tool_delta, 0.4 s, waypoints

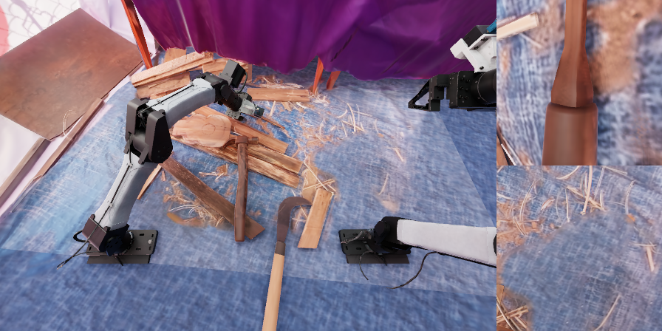R 427 310 309, -1 88 47, 100 1 0, 95. L -6 589 537, 44 84 31, -40 49 -78, 56. Camera 616, 0 90 44, 100 0 0

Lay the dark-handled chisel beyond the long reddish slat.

R500500500 L516458433516501502501
